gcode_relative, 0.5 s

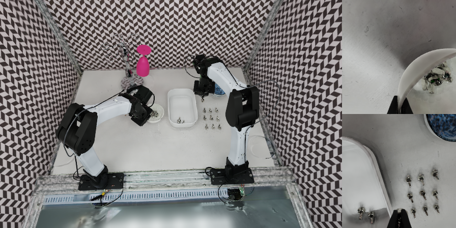R 398 -204 135, 13 -8 -99, -20 -98 6, 6. L 298 102 68, 20 -19 -96, 73 -63 27, 6. Camera -184 -2 891, 53 -3 -85, -4 -100 1

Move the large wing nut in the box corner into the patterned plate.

T1 G91 G1 X37.6 Y-50.0 Z0.0 A0.8 B-1.0 C0.6 S0.0
T2 G91 G1 X0.0 Y0.0 Z0.0 A0.0 B0.0 C0.0 S0.0
